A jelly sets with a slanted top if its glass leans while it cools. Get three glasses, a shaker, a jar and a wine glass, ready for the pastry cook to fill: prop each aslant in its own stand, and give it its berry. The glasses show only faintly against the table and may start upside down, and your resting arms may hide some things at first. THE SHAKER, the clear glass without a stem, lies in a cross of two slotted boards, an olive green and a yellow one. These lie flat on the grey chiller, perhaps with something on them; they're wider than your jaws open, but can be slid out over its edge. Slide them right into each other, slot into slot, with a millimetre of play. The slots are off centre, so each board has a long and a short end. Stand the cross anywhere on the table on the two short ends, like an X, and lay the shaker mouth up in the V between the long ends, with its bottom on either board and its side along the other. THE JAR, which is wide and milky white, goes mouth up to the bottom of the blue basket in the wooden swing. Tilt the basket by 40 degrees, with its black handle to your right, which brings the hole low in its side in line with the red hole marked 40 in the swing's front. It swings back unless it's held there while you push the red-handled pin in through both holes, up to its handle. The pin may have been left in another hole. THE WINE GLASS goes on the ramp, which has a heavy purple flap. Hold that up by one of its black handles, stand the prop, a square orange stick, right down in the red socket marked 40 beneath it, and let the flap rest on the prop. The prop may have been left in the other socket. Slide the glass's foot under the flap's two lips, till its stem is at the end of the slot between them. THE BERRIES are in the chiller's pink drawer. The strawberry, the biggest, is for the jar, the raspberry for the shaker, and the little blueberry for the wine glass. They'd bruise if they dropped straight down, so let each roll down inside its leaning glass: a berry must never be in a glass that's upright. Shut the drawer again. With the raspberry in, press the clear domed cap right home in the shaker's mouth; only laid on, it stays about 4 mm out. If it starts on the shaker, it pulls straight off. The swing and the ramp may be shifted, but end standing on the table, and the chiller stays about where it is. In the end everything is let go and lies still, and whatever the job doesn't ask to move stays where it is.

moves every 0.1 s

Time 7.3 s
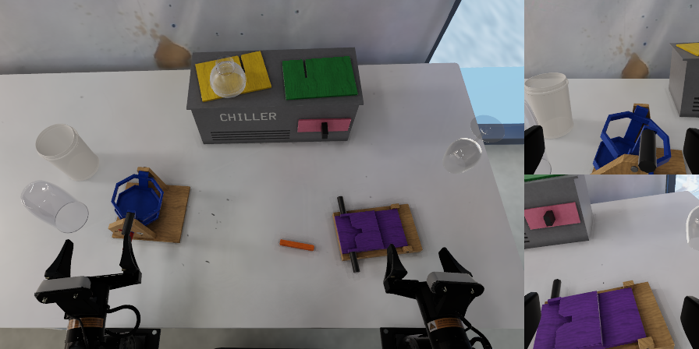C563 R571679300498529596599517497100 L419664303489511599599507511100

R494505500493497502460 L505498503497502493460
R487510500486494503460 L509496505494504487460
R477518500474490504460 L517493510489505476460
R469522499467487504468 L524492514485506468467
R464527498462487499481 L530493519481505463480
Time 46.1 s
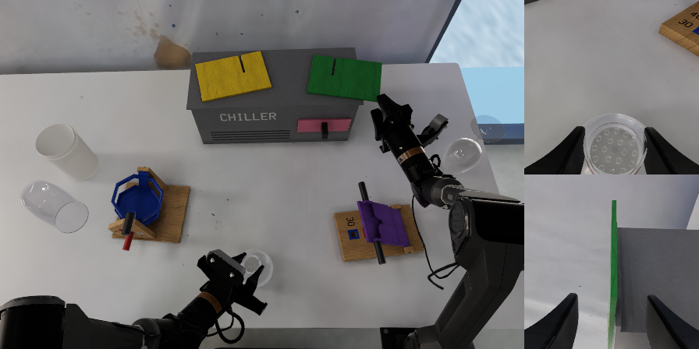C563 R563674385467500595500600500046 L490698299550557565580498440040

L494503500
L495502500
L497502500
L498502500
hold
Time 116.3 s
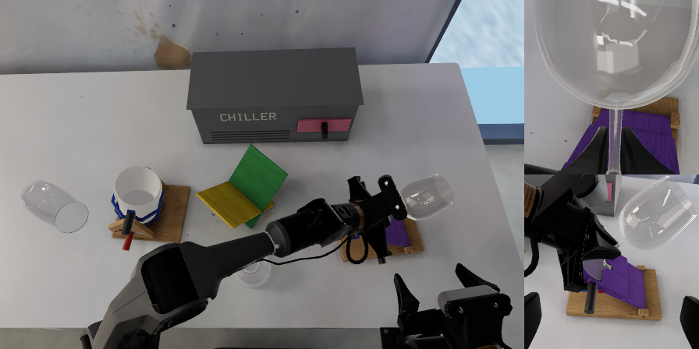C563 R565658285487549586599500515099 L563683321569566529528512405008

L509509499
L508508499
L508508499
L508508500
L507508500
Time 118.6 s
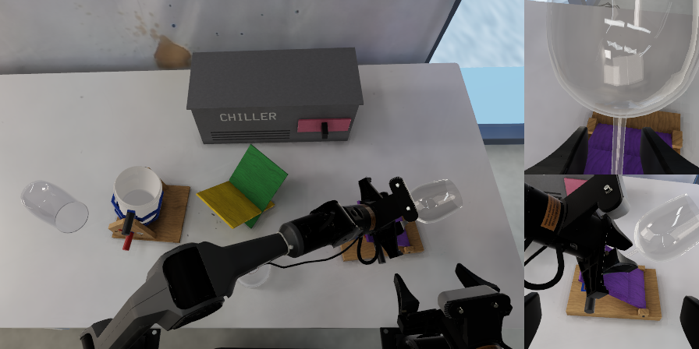C563 R565658285487549586599500515099 L569686321571564529528513405037

L489499496
L480491494
R495489506499499504492 L472477492
R490478511497498508492 L468464492500499499500
R480461523495497513485 L463460505499494497500
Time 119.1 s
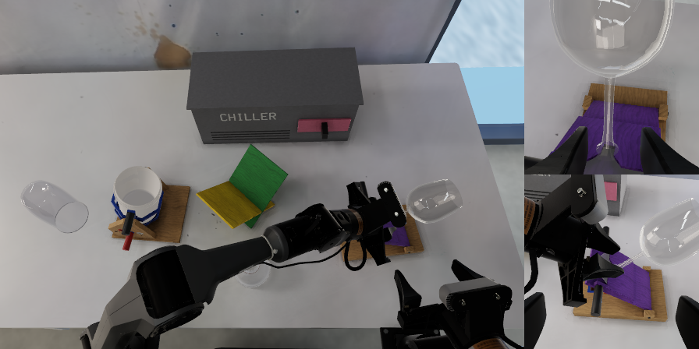C563 R563655287483552584598505517089 L560682317569567528527512404037

R473449534494497517485 L458462518498490497500
R463447543493497519485 L451468539495483496500
R455450547492497519485 L447472553494479495500
R448459548492497517485 L443474558493476494500
R442466548491498517485 L441475558492475494500
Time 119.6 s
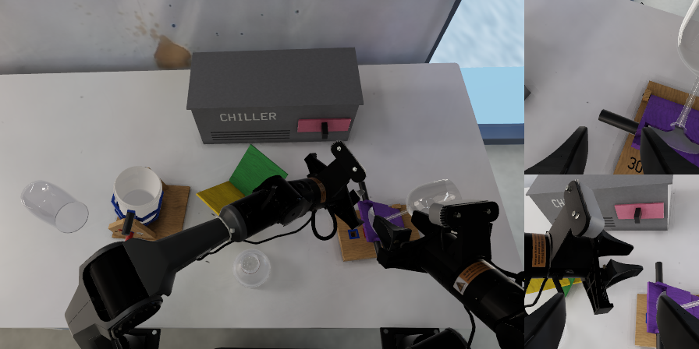C563 R546636304465557574593531520061 L541670334565564540551502414037

R439474546491499515485 L438475553492475494500
R436480544491499514485 L435475550493475493500
R430487538491498513485 L432476546494475493500
R428492534491499512491 L430475543494475492500
R426499528491499511500 L428476539494475492500
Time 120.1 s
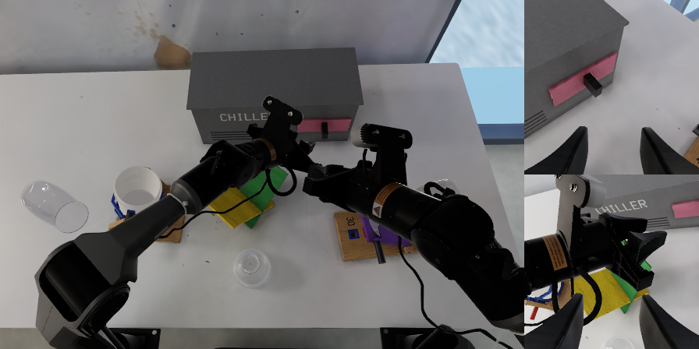C563 R518632321454563563586549515039 L515660355554563556577488438037

R425505525491499510500 L426476535494474491500
R424508519492499510500 L424476530494474491500
R424511515492499509500 L423476526495474490500
R424516509492499508500 L420477521496473490500
R425519504492499508500 L419477518496473490500
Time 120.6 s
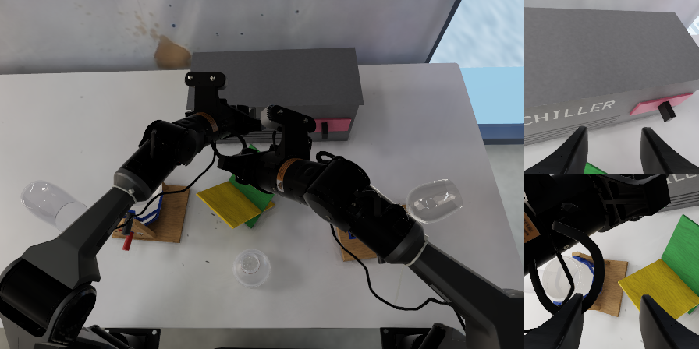C563 R486639328446567552580559508039 L484651367540561569592472471037

R427523498492499508500 L418478512496473490500
R428525495492499507500 L418478508497473489500
R429528490493499507500 L418478502498472489500
R431530486493499506500 L418479498498472488500
R434532481493499506500 L418479492499471488500
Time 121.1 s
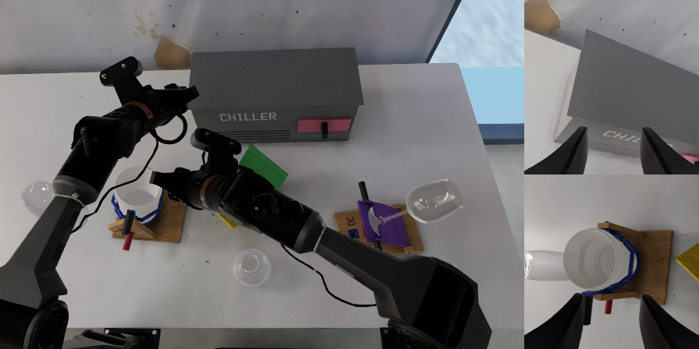C563 R456654324441570541576565500039 L451643370520559578590457509037

R436534478492499506500 L418480488500471488500
R442534475493499506500 L419481481500471488500
R446534474493499505500 L419481477501471487500
R459525478495500504500 L422482471502470487500
R471516484497500504500 L424482467503470487500
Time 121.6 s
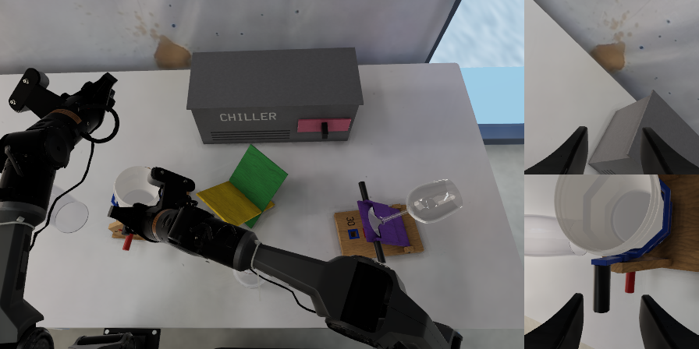C563 R434672313439572532574566493039 L418635363497556583569441542037

R485503493499500503500 L428483461504469486500
R492495499501500503500 L429483456504468486500
R497491502502500503500 L433484450505468486500
R499491502502500503500 L435485446506467487500
R500492503 L441490440507466486500
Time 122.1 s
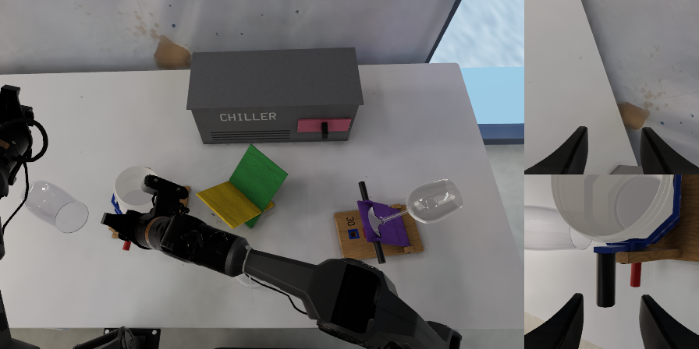C563 R431673311437571531573568492039 L390628344470553580530426560037

R500492503 L445494437508466484500
R501494502 L461518443506469478500
R501495501 L476540451504472471500
R501496500 L499562468502480465500
R501497500 L515572481500486463500
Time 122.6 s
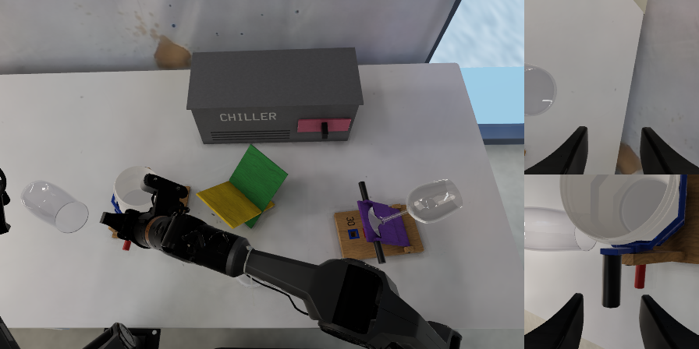C563 R431672311436570532572569493039 L377638325458560569484421559037

R500498500 L526574488500489462500
L531573489500489462500
L534571487500487461500
L537570485500485459500
L540565483500482459500
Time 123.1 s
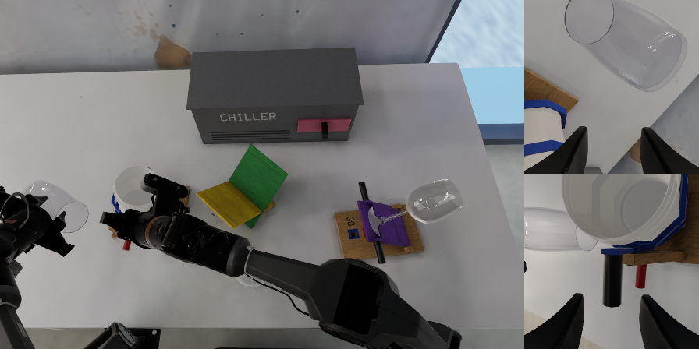C563 R431672311436570532572569494039 L391671319487577563432447551037

L542561482500481459500
L543554481500479460500
L543549481499478460500
L541542482499477463500
L538537483499476465500
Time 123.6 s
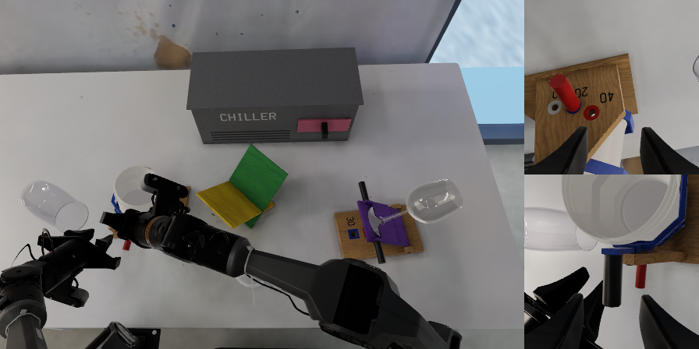C563 R431672311436570532572569494039 L408693310509578561404491525037

L530525487499481473500
L520516491500486480500
L511507496500492489500
L507503499500497494500
L505501500500499496500
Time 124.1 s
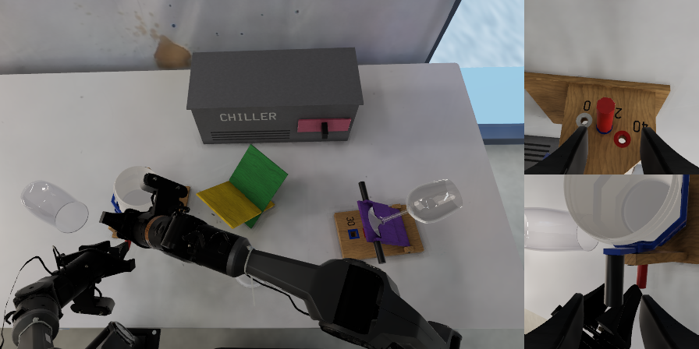C563 R431672311436570532572569494039 L413698307513576563401509510037

L503500500500500497500
L504501500
L504501500
L504500500
L503500499
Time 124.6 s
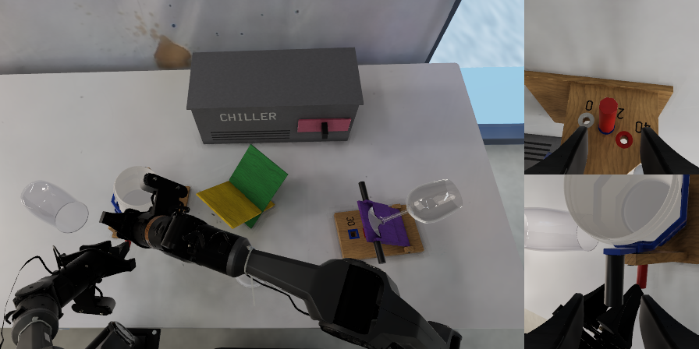C563 R431672311436570532572569494039 L414698308515576563401511510037

L502500499
hold
hold
hold
R495507503 L501506505500502500500
R489513506 L502512510500505500500
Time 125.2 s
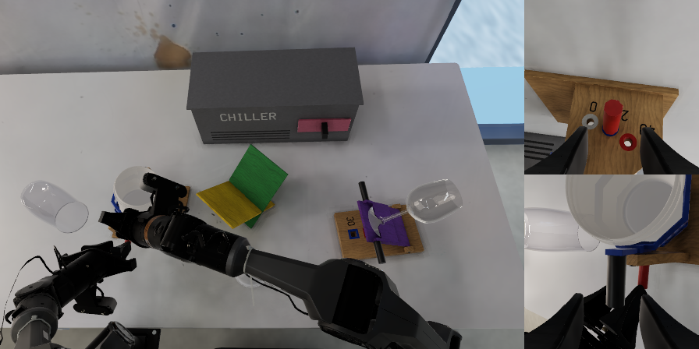C563 R430672312436569532572570494039 L415699308518576563402514511037

R485518507500501499500 L502514513500505501500
R485521508 L499513513500502503500
R489517508 L498512510500500503500
R492514508 L498510508
R496508506 L498507505
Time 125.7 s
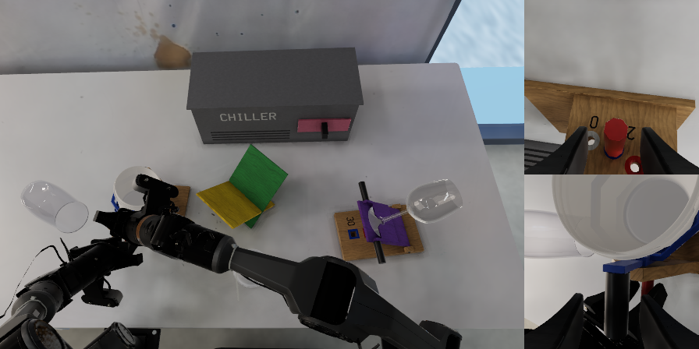C563 R425678314436570533572569493039 L417704312520576562402514515037

R499505504 L498504502
R501503503499501499461 L497502501499499502462
R501502502499501499461 L498502500499500502462
R501502502499501499476 L498502500499500502477
R500500502500501501484 L497501500499499501487
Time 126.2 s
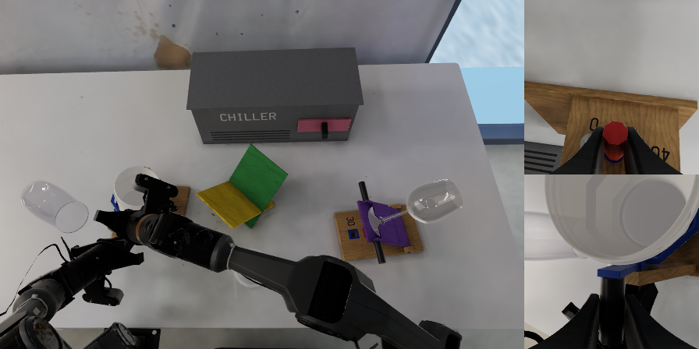C563 R425679315437571533573568493017 L416705313520576562402514515014

R500500502500501501484 L498501499499500501487
R500500502500501501484 L498501499499500501487
L496501491
L495501483500499501490
L496501477
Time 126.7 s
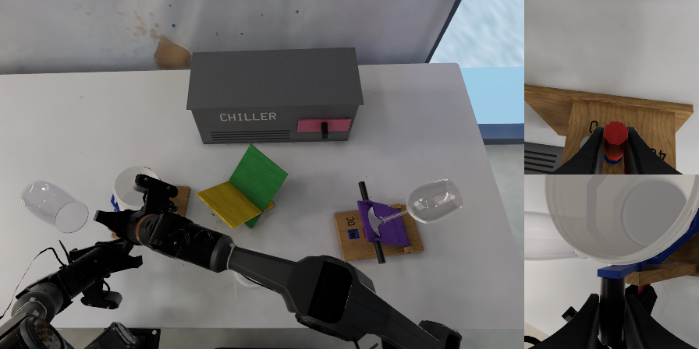C563 R424679315437570533573568493017 L416705310520576562402514514013

L497502475
R501501501 L498501483
R502501501 L500499492
R502501501 L503497499
R502501501 L504496500
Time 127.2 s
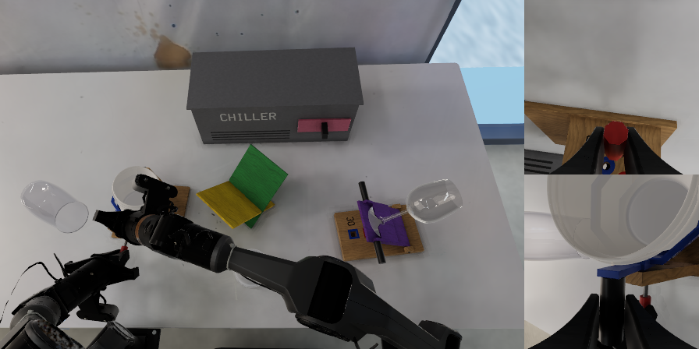C563 R424679315436570533572569493017 L414706305518577561402513512014

R502501501 L504496501
R502501501 L504496501
R502501501 L503498500
R502501501 L502499500
hold
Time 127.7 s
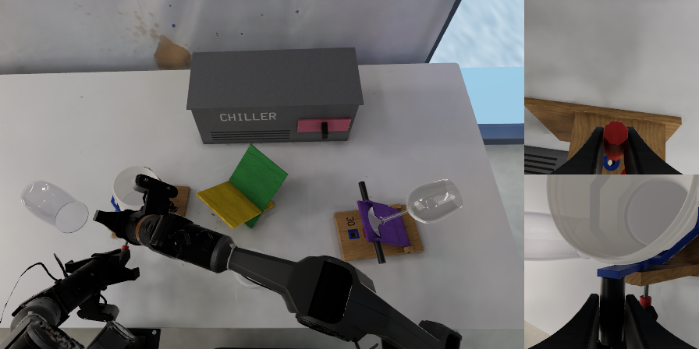C563 R424679315436570533572569493017 L415705305519576562402513513014

hold
hold
R505502500499500499508 L494494497496498501490
R509504500 L488489494493496501490
R511506500 L487488498493496500490
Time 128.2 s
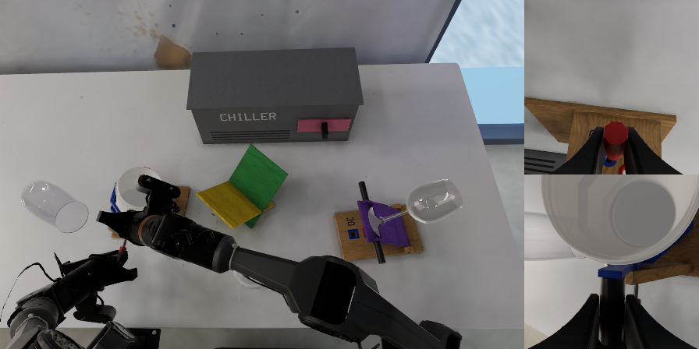C563 R426680315437571533573568493017 L414704304518578560402513513014

R510507500 L489491503494497500490
R506505500 L492494505497498500490
R502502501 L495496504
L495497503
L495497504
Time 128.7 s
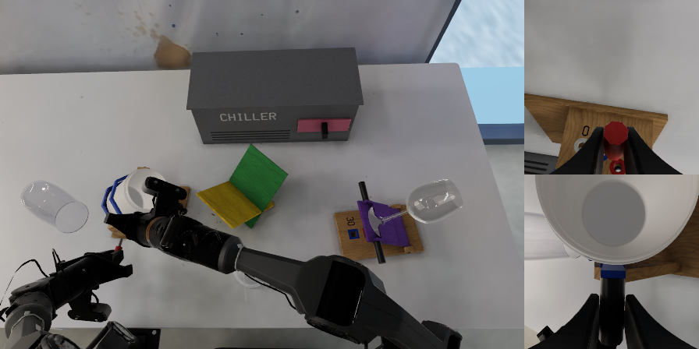C563 R428681314438571533573568493017 L412702304517581556402514510013

L495497504
L495497504
L496498503
L497499502
L498500501
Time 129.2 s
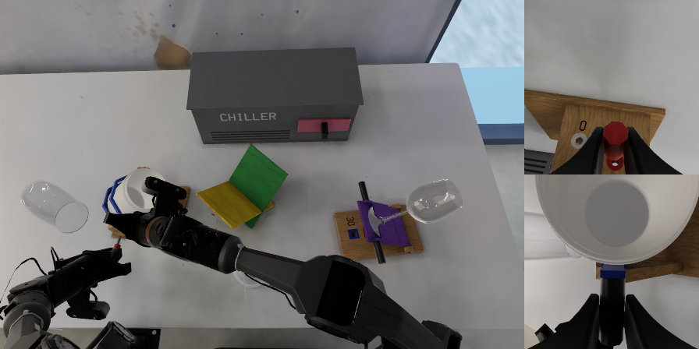C563 R428681314437571533573568493017 L412702305517581556401514510013

hold
hold
hold
hold
hold
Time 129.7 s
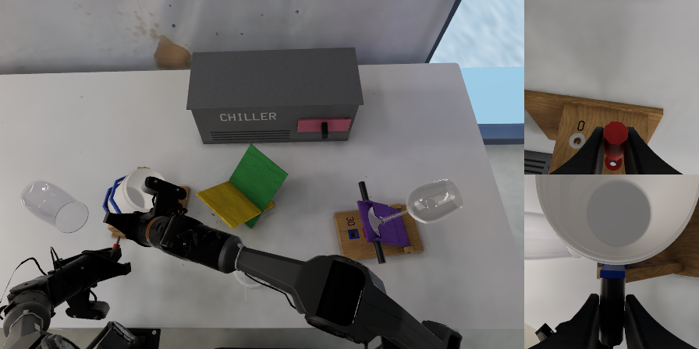C563 R428681314437570532573568493017 L411702305516581556401513509013

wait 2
L500500503
L500500506
L499500505
L499499503
hold
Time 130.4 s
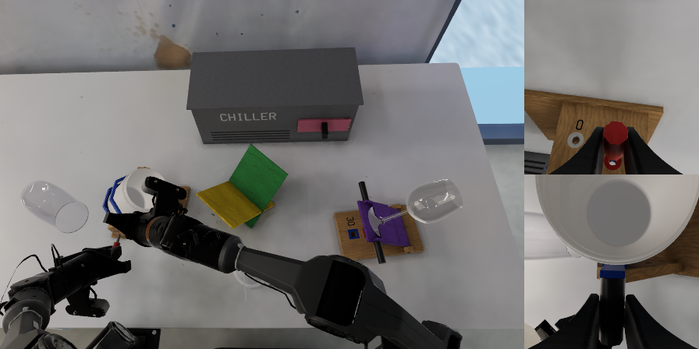C563 R428681314437570532573568493017 L411702306516581556401513510013

hold
hold
L500499502501498500490
L501499503
L500499504
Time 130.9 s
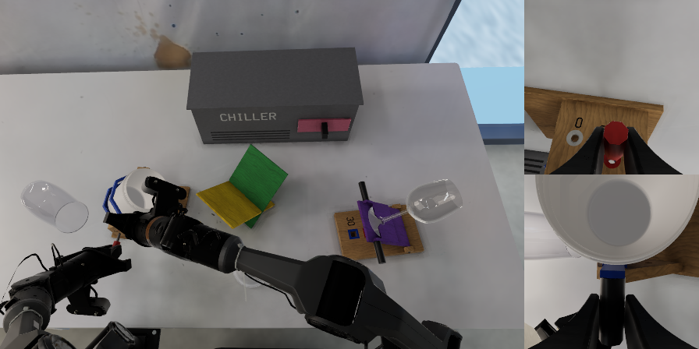C563 R428681314437570532573568493017 L411702306516581557401513509013

L500500503
L500500503
L500500503
L501500504
L501501505
